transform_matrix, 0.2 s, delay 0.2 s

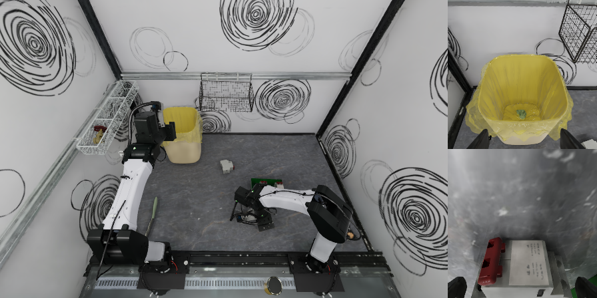R 180 -126 32, 7 -31 -95, 99 15 2, 93. L 435 301 375, 93 -1 -37, -1 -100 0, 59. Camera -130 64 888, 65 0 -76, 0 -100 0
right matrix: -0.140 0.988 0.071 0.180 0.938 0.155 -0.309 -0.126 -0.317 0.023 -0.948 0.032; gripper: 0.093
left matrix: 0.371 -0.008 0.928 0.435 0.000 -1.000 -0.009 0.301 0.928 0.003 -0.371 0.375; gripper: 0.059

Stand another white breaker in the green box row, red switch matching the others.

right matrix: -0.136 0.989 0.054 0.181 0.934 0.146 -0.326 -0.129 -0.330 0.006 -0.944 0.025
left matrix: 0.370 -0.007 0.929 0.435 -0.001 -1.000 -0.008 0.301 0.929 0.002 -0.370 0.375; gripper: 0.058
